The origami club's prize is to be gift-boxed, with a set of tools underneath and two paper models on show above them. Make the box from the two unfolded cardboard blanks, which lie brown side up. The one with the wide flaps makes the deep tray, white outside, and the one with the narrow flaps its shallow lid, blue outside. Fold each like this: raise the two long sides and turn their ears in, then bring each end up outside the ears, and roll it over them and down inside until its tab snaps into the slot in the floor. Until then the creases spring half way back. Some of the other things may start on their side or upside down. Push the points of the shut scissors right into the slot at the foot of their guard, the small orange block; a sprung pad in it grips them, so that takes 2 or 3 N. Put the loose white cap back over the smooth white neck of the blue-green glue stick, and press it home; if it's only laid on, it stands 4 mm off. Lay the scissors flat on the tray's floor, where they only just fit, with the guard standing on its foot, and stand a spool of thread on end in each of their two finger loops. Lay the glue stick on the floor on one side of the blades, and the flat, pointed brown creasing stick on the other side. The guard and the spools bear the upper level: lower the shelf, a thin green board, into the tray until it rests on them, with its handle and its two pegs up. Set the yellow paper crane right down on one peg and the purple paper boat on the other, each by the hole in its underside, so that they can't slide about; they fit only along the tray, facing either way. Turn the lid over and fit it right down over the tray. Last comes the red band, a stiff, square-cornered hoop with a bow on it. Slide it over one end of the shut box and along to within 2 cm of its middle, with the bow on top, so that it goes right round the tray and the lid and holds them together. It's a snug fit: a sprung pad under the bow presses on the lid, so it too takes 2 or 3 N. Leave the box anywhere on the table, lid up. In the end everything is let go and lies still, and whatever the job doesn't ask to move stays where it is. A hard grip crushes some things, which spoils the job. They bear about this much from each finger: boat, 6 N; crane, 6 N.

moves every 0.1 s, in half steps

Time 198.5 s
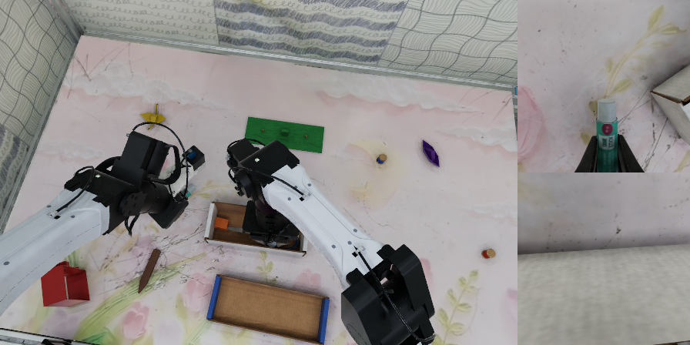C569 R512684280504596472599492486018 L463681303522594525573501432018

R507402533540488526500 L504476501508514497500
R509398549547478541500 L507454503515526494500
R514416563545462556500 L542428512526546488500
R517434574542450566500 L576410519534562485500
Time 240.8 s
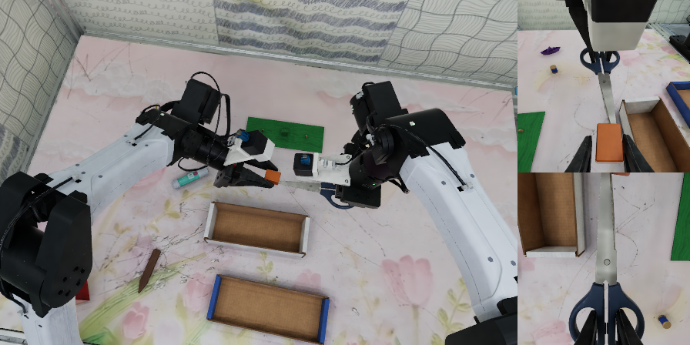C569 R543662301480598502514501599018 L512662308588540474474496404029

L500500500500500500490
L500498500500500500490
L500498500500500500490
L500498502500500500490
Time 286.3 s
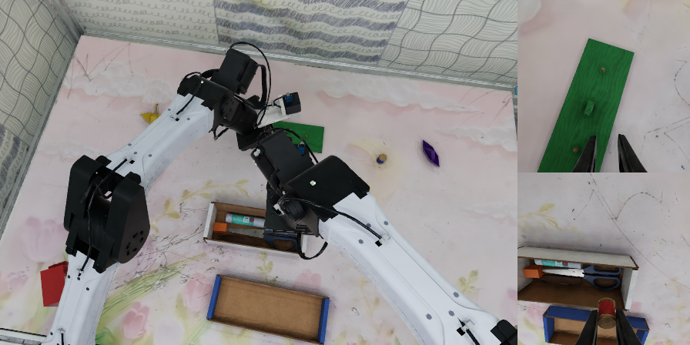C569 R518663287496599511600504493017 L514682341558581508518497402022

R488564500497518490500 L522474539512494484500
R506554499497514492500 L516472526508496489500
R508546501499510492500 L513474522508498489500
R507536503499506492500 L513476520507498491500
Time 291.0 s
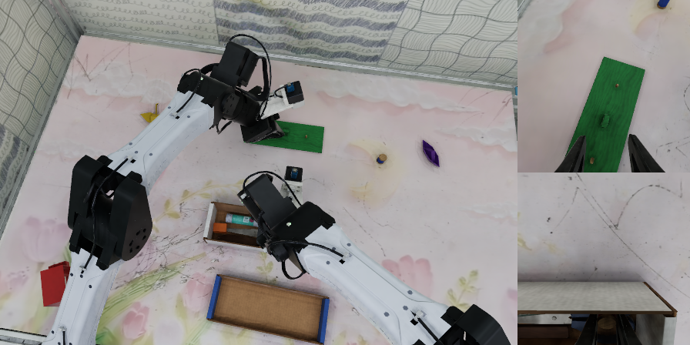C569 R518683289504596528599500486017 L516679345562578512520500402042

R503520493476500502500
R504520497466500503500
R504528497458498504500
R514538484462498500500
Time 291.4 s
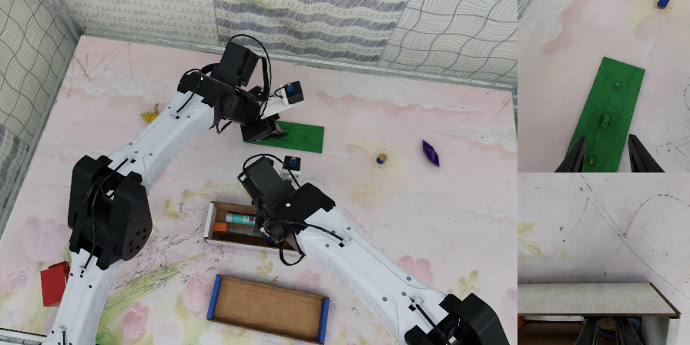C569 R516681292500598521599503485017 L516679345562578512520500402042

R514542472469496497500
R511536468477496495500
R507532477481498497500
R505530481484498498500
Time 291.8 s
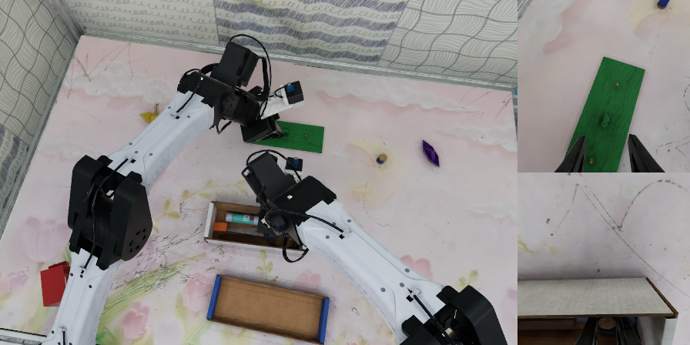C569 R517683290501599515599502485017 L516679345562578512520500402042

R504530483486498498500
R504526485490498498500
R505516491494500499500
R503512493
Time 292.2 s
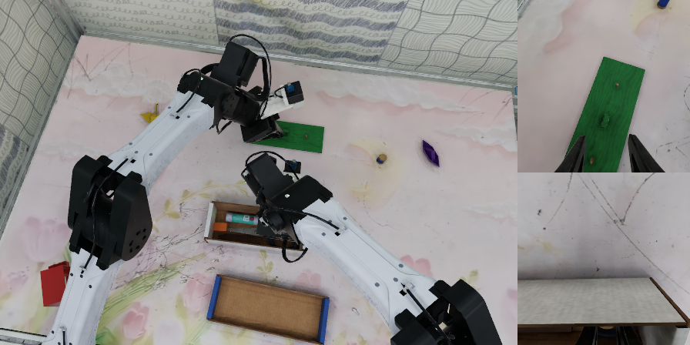C569 R517685289501599512599501486017 L516679345562578512520500402042

R503512495
R503512495
R503508495
hold
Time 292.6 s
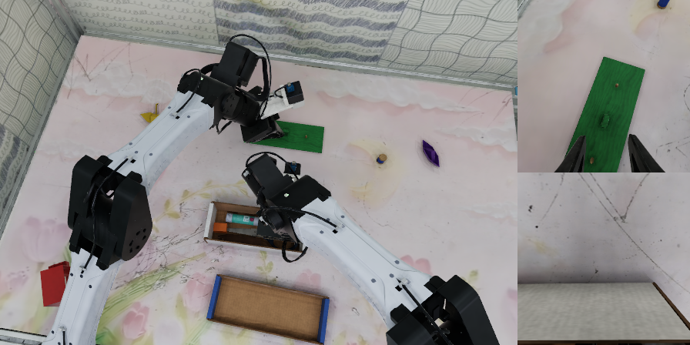C569 R517686289501600510599500486017 L516679345562578512520500402042

hold
hold
R502496498
R502498498
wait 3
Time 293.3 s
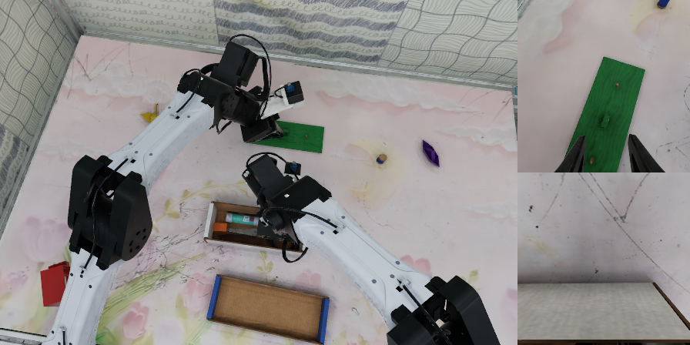C569 R517686289501599510599501486017 L516679345562578512520500402042

hold
R500498500500500500514
R500498500500500500507
hold
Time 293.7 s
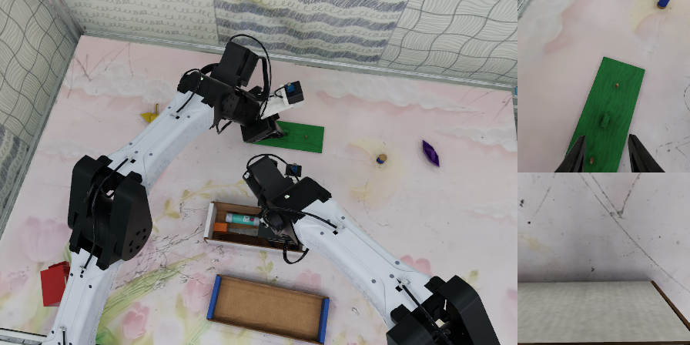C569 R518687288501600509599500486027 L516679345562578512520500402042

R495494505
R495482505
R494470503
R496446503
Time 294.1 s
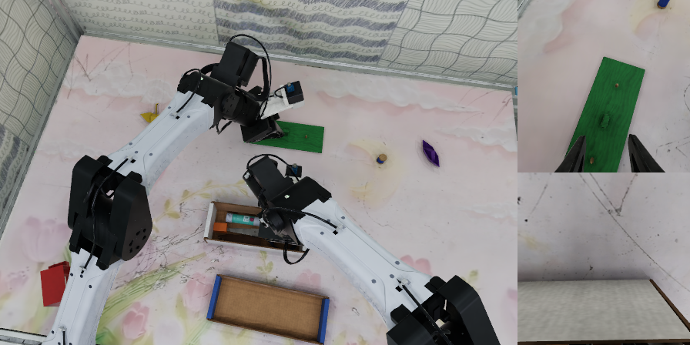C569 R519687287502600508599499486024 L516679345562578512520500402042

R495424505
R493394509507500505500
R495374507507500505500
R519390517505504503500
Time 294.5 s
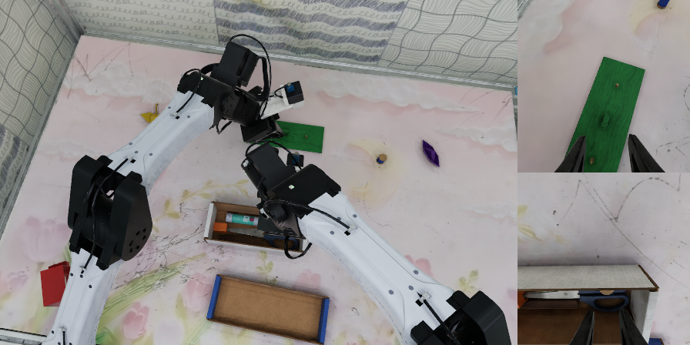C569 R517673289500599510599501486024 L516679345562578512520500402042

R545414528
R584460548502506498500
R616490569502508498500
R626504584506508497500
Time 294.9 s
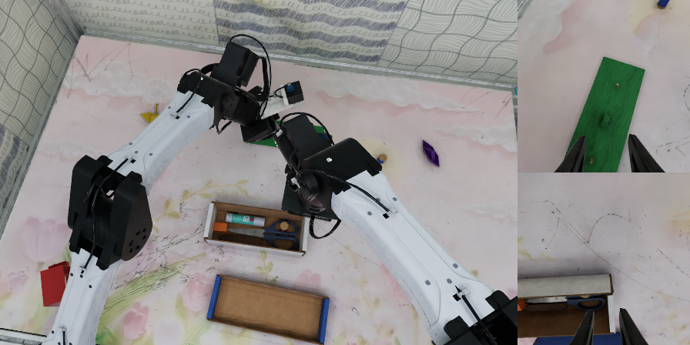C569 R531668297502599510598500479024 L516679345562578512520500402042

R623510591506506499500
R613518594508504499500
R608524601508502499500
R611530603508502499500
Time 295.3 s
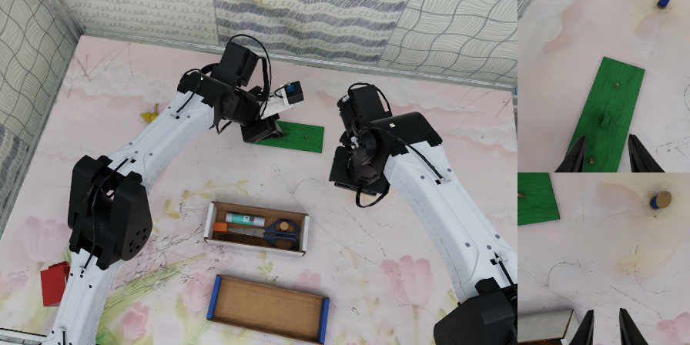C569 R553670310504599511596499472024 L516679345562578512520500402042

R611528605510502499500
R599524592510500500500
R585520582508500501500
R558516562506498501500
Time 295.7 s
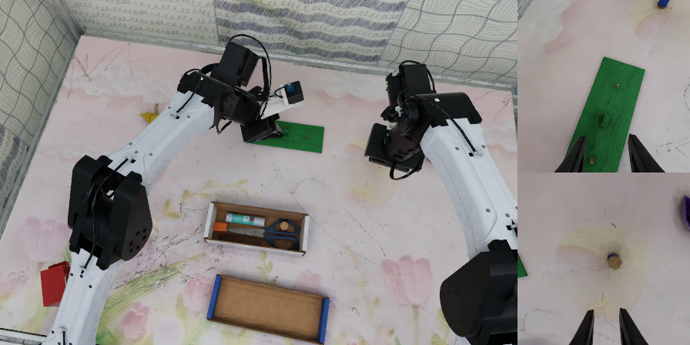C569 R570673323505599515595500467024 L516679345562578512520500402042

R540514549
R520512523
R506510513
R501510508
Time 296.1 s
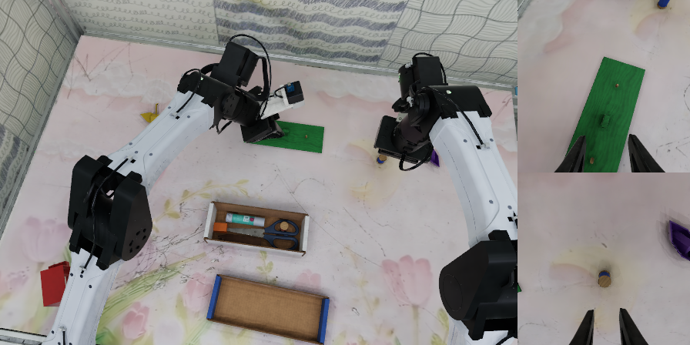C569 R574673327505599515595500468024 L516679345562578512520500402042

R499510508
R500510510
R499510508
R501506508
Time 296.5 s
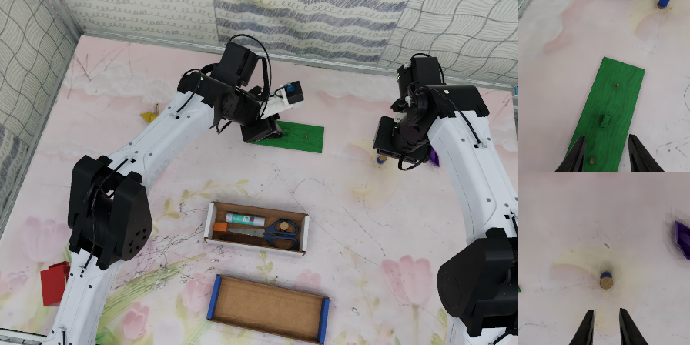C569 R573675327504599515595500469024 L516679345562578512520500402042

R501500506
R501498506
R501498504
hold
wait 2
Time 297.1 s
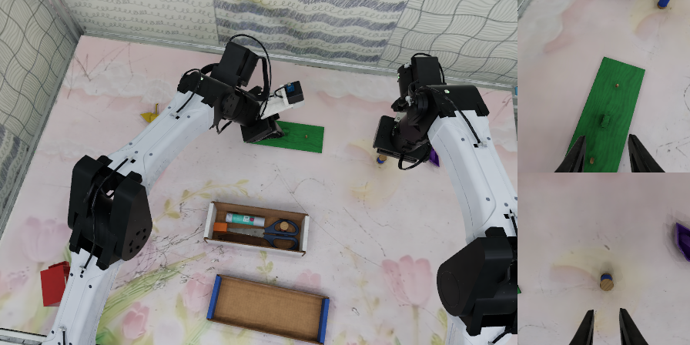C569 R574675327504599515595501469024 L516679345562578512520500402042

R503516506502500500518 L510522502
R503530506502500500518 L517540506
R503538506500500500510 L521548505500498500500
R504544499 L519562505
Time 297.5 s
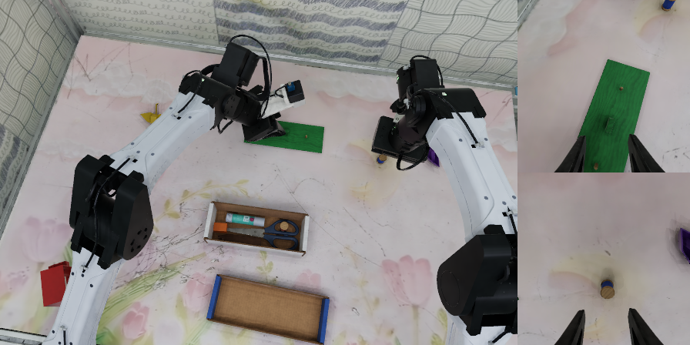C569 R574677329504598517595501469041 L517679347563576514520501402042

R502542502 L520564501
R502540498 L520560497
R502536498 L520554497
R501528496 L514540498
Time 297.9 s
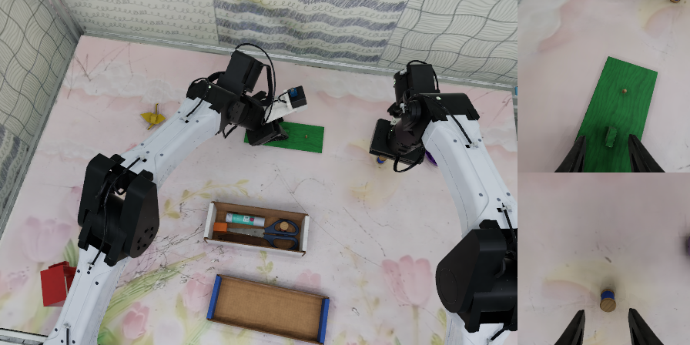C569 R574681330504598517595501469041 L519686347563576514521500402042

R501526494 L510534499
R501528494 L508528499
R501532492 L506524499
R501532494 L506524497
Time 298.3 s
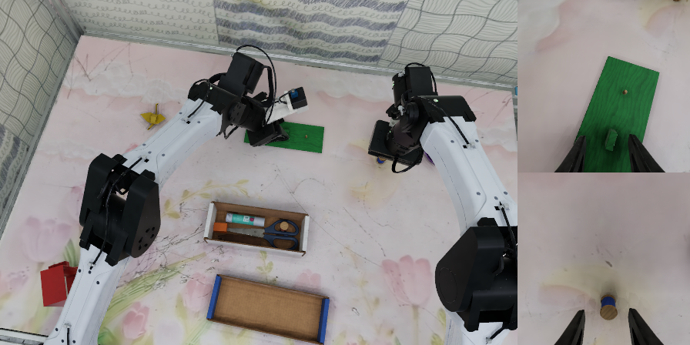C569 R574683330504598518595501469041 L519686347563576514521500402042

R501530492 L506526497
R501526492 L506522497
R502520490 L504516499
R502516490 L502502502
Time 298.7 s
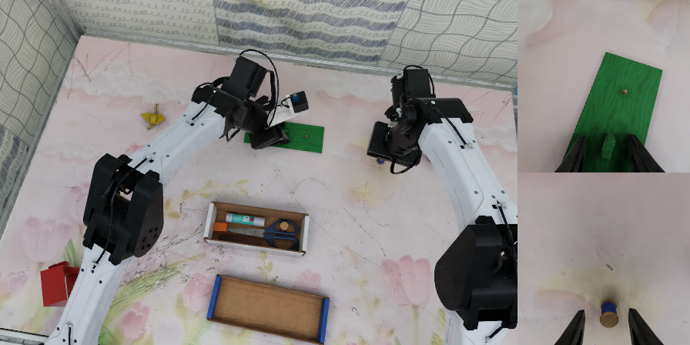C569 R574685331504598518595501469041 L520689346562577513521500402042

R502516490
R500514490
R500514490
R500512490
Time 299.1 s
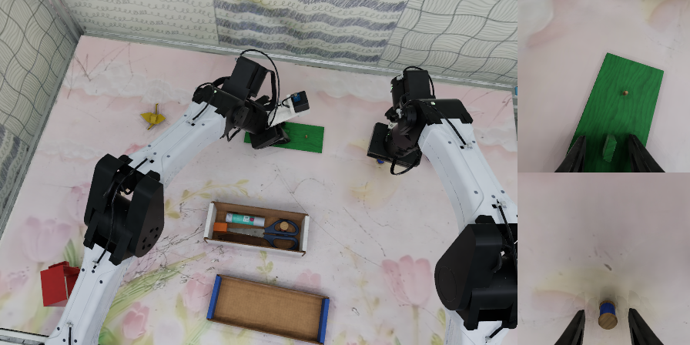C569 R574686330504598517595501469041 L520689347562577514521500402042

R501510492
R499506496
hold
hold
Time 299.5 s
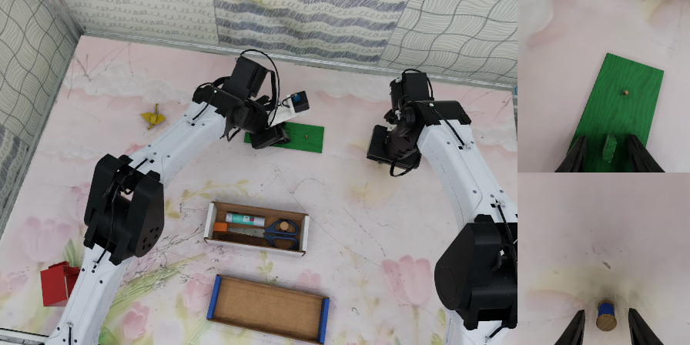C569 R574687329504599516595501469041 L520689347562577514521500402042

hold
R500500500500502500495 L498502500500500500495
R500500500500502500495 L498502500500500500495
R500500500500502500494 L498502498500500500494
R500500500500500500494 L498502498500500500494
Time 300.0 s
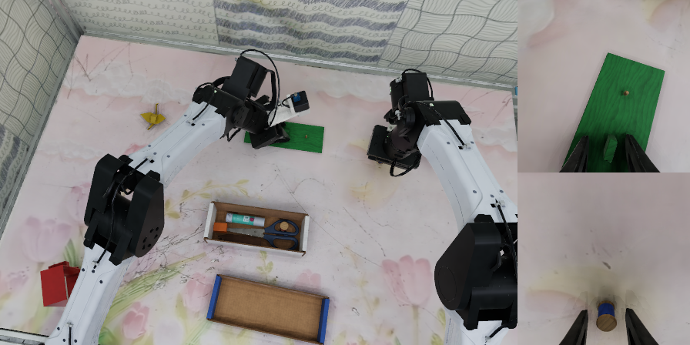C569 R574687329504599516595501469034 L520689347562577514521500402035

R498500500500500500494 L498502498500500500494
R500498500500500500494 L500502498500500500494
R498498500500500500494 L500502498500500500494
R500498500500500500494 L498502498500500500494
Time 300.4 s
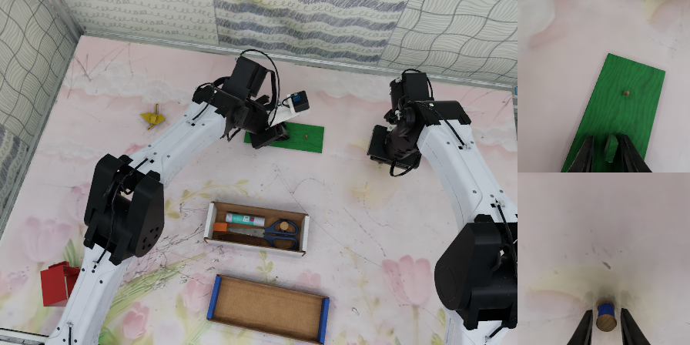C569 R574687329504599516595501469025 L520689347562577514521501402026

R500498500500500500494 L497502496498500500494
R500498500500500500494 L497502496498500500494
R498498500500500500494 L497502496498500500494
R500498500500500500494 L497502494498500502494
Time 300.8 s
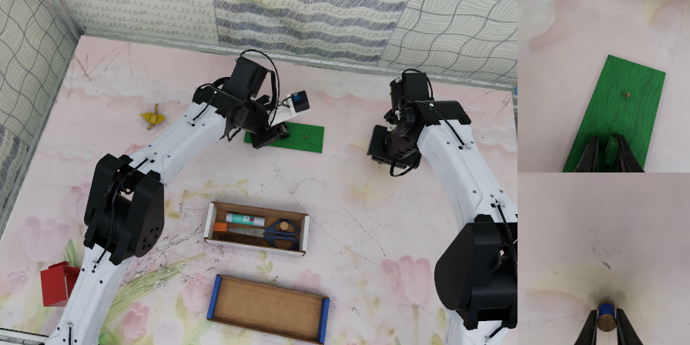C569 R574687329504599516595501469018 L521689347563576514521501402019

R500498500500500500494 L495502495496500503494
R500498500500500500494 L495502497498500502494
R500498500500500500495 L496502499498500502495
R500498500500500500495 L496502499498500502495
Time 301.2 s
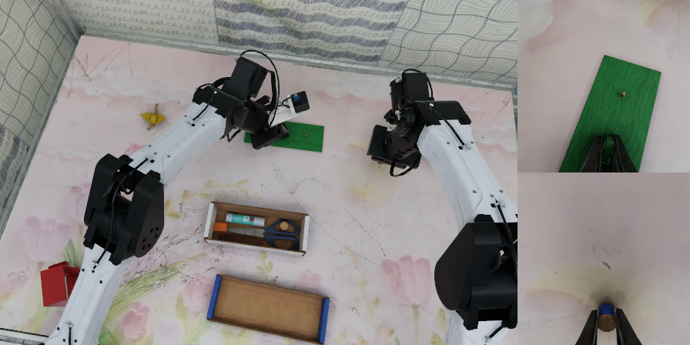C569 R574687329504599516595501469017 L521689347563576514521500402012

R500498500500500500507 L494502501498498502495
L496502501498498502495
R500468500 L496500501500500502514
R500440498498498500500 L496500501500500502514
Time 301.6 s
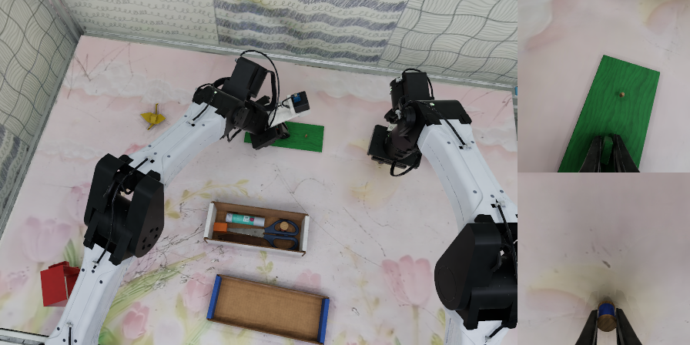C569 R574685329504599516595501469017 L521689346563576512520499402018

R479412483496496501500 L496500503500500502511
R460402464492494501500 L497500507
R428422424488494502500 L499500506506506501500
R398426402490492501500 L501500504508514497500
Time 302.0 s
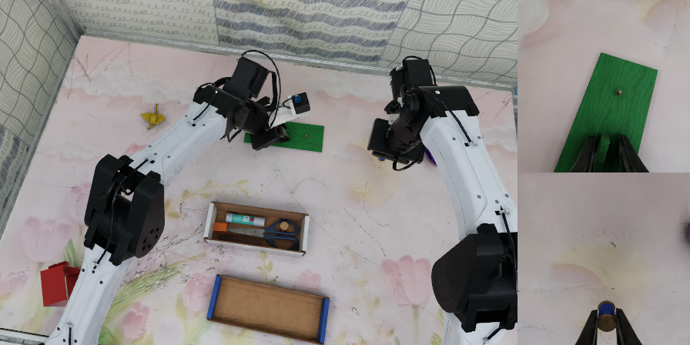C569 R569677325504599511596499472017 L520689346562578512520500402024

R379426393492492503500 L502500502509522495500
R378426399496494503500 L505500503511526492500
R384440404497496505500 L506500501511530490500
R390454399492498503500 L508500501511532490500
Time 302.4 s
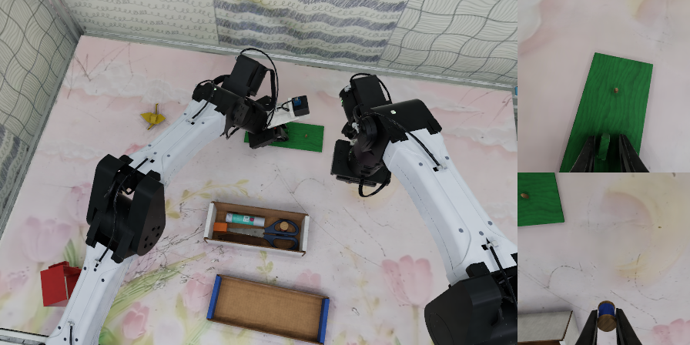C569 R548669309502600507598499479017 L520689346563577510510504401024

R391462397492498503500 L508502499509530491500
R389466395493498505500 L508502499509526491500
R389472393493498505500 L508502497506522489500
R391474395495500505500 L506502497504518489500
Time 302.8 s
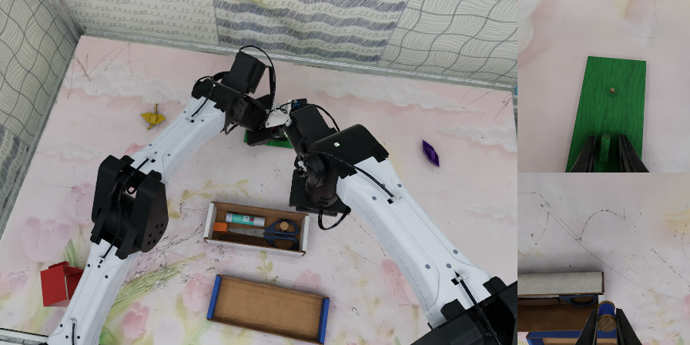C569 R529668293501600501599499485017 L520689346565576506500508400024

R412486414497502505500 L506502497503514491500
R433498429496504503500 L506502497501512492500
R468508460497506505500 L506504497499508492500
R489516483499504504500 L506504499499508492500
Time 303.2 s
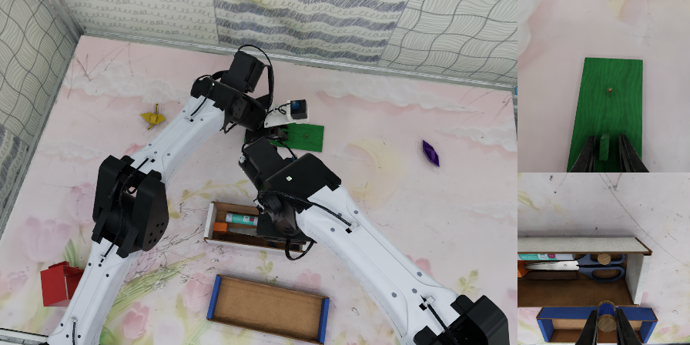C569 R517670282501600496599498488017 L520689346566575504497509400024

R499510496 L508502499499506492500
L506502499499504496500
R501492504505502503500 L506502499
R502492502 L506502499
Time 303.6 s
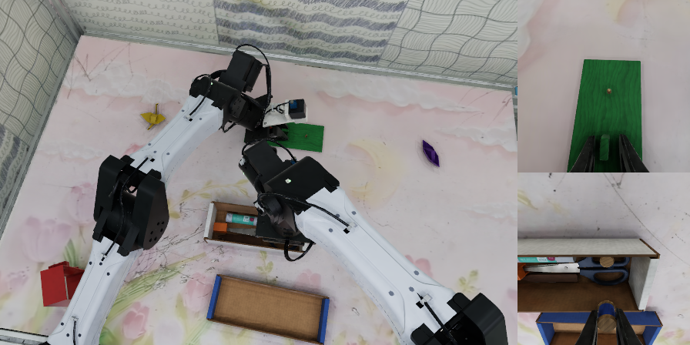C569 R517672282500600497599500487017 L521689346568574503495508400024

R504492499 L504502499
R504490499
R502486502
R500486502
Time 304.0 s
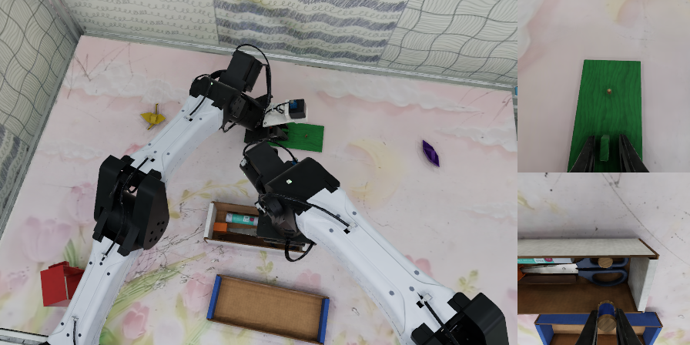C569 R517672282500600497599500487017 L521689346568574503495508400024

R500488500
R500494500
hold
hold
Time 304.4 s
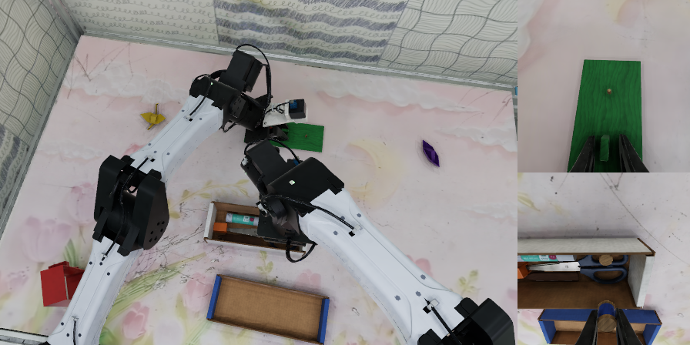C569 R517670282499600498599501486017 L521689346568574503495508400024

hold
R502522498494500499500 L500502502502498500495
R503538495490500500500 L500502502502498500495
R503550495488500500500 L500504502502498500494
R501546496488500500500 L496502501500498502494
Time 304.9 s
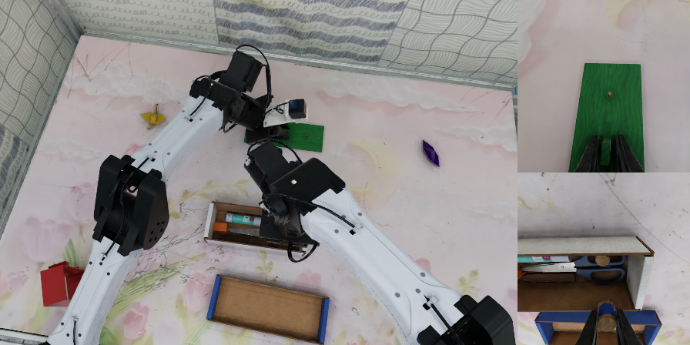C569 R518672282499600496599501485017 L522689346570572502495509401018

R499550496488498500500 L496502499501498504494
R497548496488498500500 L494502501501498504494
R499548496488498500500 L494502501501498504495
R499548496490498500500 L494502501501498504495
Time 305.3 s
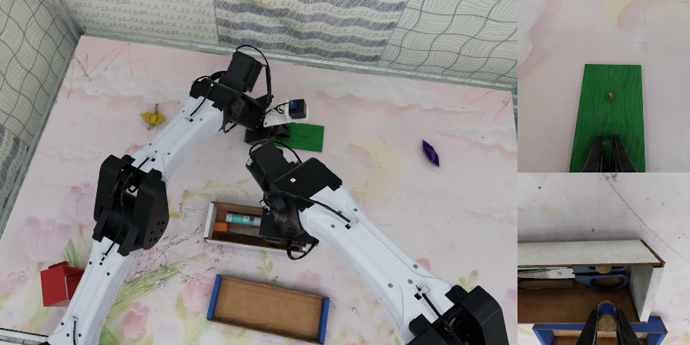C569 R518676282497600493599501484017 L522689346570571503495509401010

R499546494490496500500 L494502499499498504495
R499546494490496500500 L493502497499498504495
R499544496490496500500 L493502497499498504495
R501540496490496498500 L493504497497498505495
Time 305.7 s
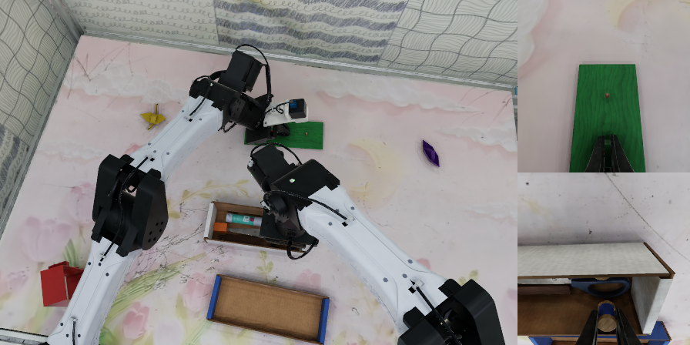C569 R518679282497600492599501483017 L522688347570572504495510401007

R501534496491496497500 L495506497497498505495
R499530496491494497500 L496506499499498504495
R499526496494494499500 L496504501498498502495
R499526496494494499500 L496504501498498502507
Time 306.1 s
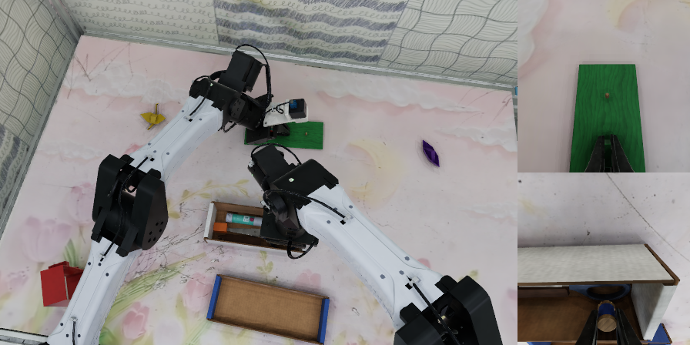C569 R518680282497600491599501484017 L522688347570572504495510401007

R499524496494496499500 L496504499
R499522496494496499500 L496504499
R500514498 L498504498
L498504498
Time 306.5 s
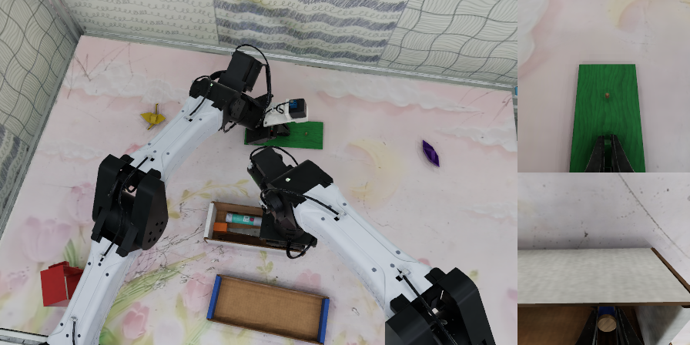C569 R518683281498599488599500486017 L522688347569572504495510401007

L498504498
L498504498
L498504500
L498504500
L498504500
L498504500
L498504500
L498504500
L498504500
R500500500 L498504500
R500506498 L498504500
R500508502 L498504500
R501510504 L498504500
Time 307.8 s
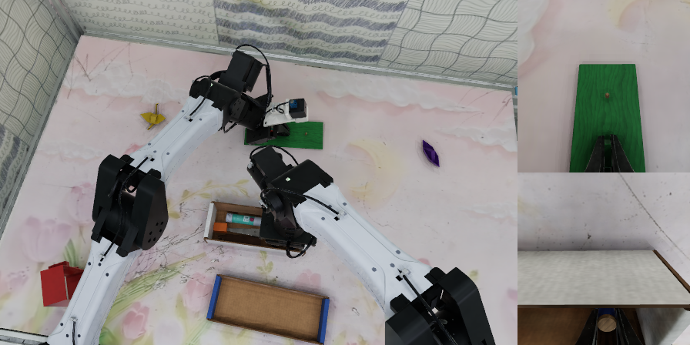C569 R518683281498599488599501486017 L522688347569572504496509401007

R503512504 L498504500
R503512506 L498504500
R503512504506500497500 L498504500
R500512500512500496500 L498504500
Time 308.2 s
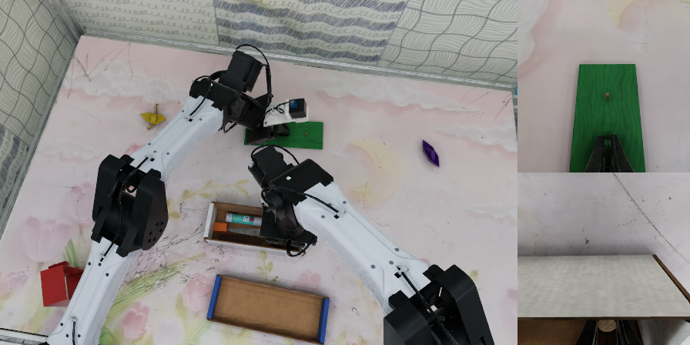C569 R518684282497599488599501485017 L522688347569572504496509401007

R499512496517500495500 L498504500
R503512493521500495500 L498504500
R502506500517502495500
R499496504514502496500 L498504500
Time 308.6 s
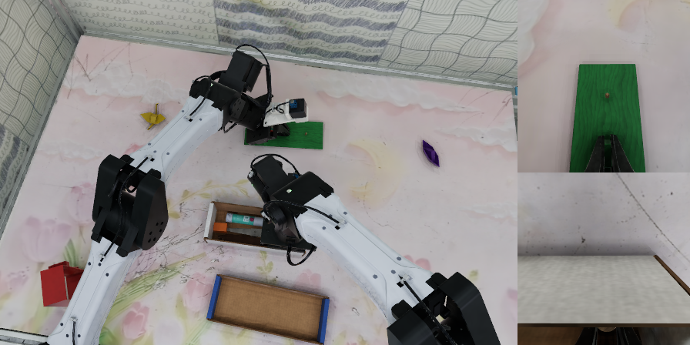C569 R519686281498600494599501486017 L522688347569572504496509401007

R499496504510502497500 L498504500
R500496502508502497500 L498504500
R500496502508502497500
R500496502508502499500 L498504500
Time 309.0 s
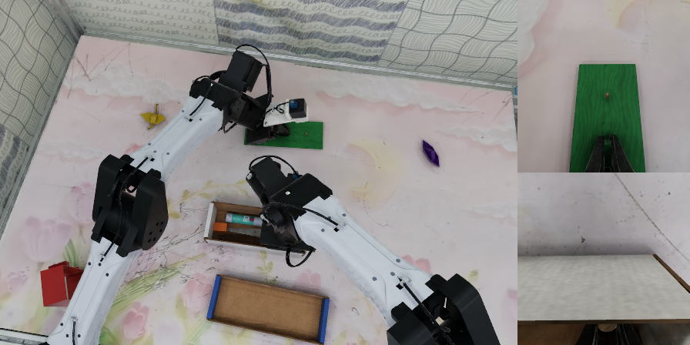C569 R518686281500600495599500486017 L522688347569572504496509401007

R502496502 L498504500
R502496502 L498504500
L498504500
hold
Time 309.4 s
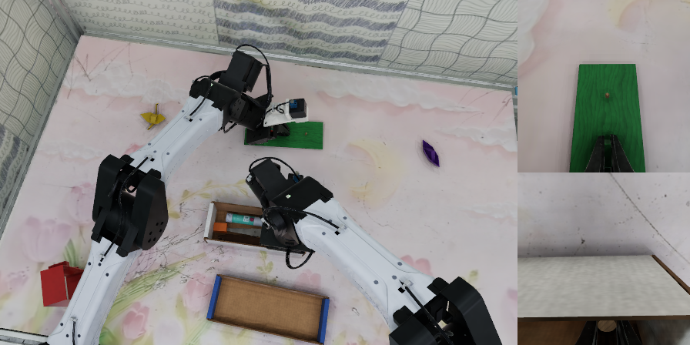C569 R519686281500600497599500485017 L521688347569572504496509401007

L498504500
L498504500
L498504500
L498504500
hold
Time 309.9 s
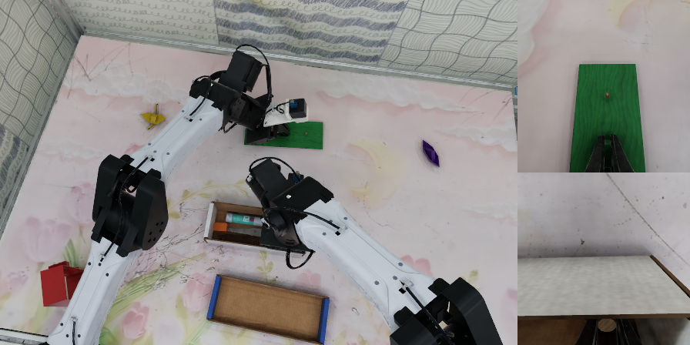C569 R519686281500600498599500485017 L521688347569572504496509401007

L498504500
L498504500
L498504500
L498504500
R498502500498500500514 L498504500
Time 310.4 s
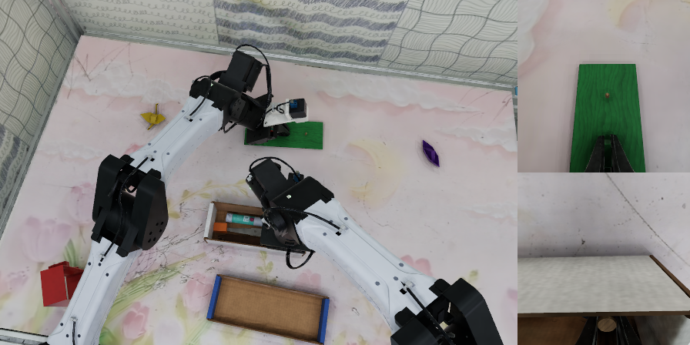C569 R519686281500600498599500485019 L521688347569572504496509401007

R498502500500500500507 L498504500
L498504500
R498502502 L498504500
R498490502 L498504500
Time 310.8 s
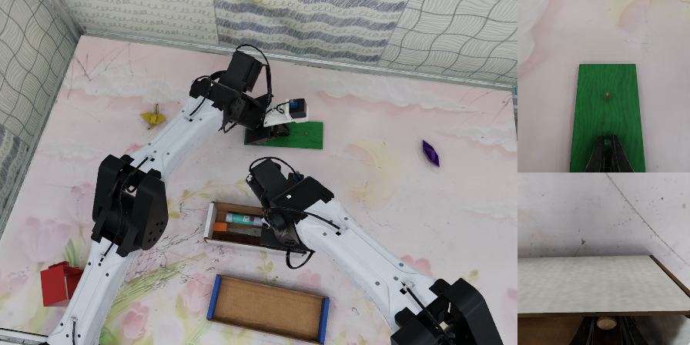C569 R519686281500600498599500485024 L521688347569572504496509401007

R498476502 L498504500
R498452502 L493480497
R498430502 L489458494500502502500
R502404498 L468448473
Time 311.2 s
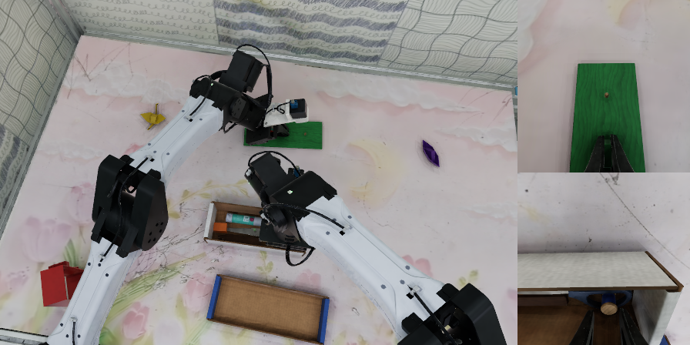C569 R518680283499600499599501485024 L520688346567574504497508400007

R503388493 L450436453
R535408505500496498500 L439424430501508496500
R567438516501490496500 L443408434510510488500
R609480536503482493500 L465390426518516485500
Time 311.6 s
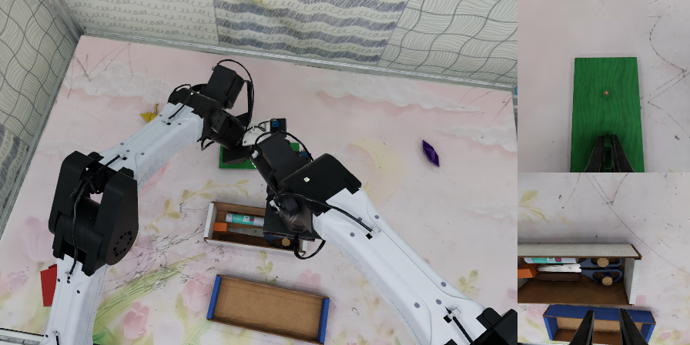C569 R521666286497600503599504487024 L505689330556582497498498400007

R637506560509476495500 L483374418522518483500
R648522571514470496500 L515366427525520480500
R640524580518464497500 L541368437525522478500
R629518590524460500500 L558384455523520478500
